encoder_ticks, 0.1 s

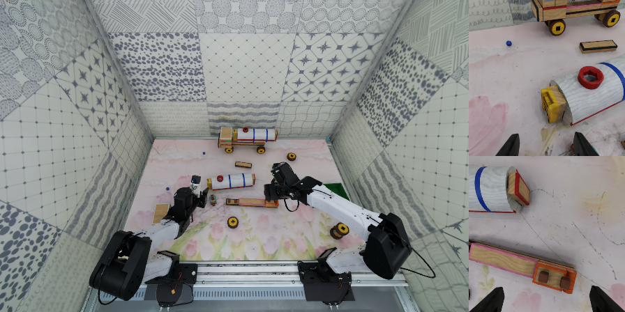R joints 34 81 60 -40 7 24, 298 -125 132, 45 17 -88, 17 -98 -10, 75. L joints -16 71 17 30 -1 2, 333 207 96, 86 -26 -44, -29 -96 0, 48. Camera -112 59 894, 63 -1 -78, -1 -100 0
2436,2973,2727,1592,2131,2325,75,1861,2860,2237,2389,2040,2067,48

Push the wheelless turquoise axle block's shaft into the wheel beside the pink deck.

2435,2973,2728,1592,2133,2326,76,1714,2884,2240,2439,1695,1918,50
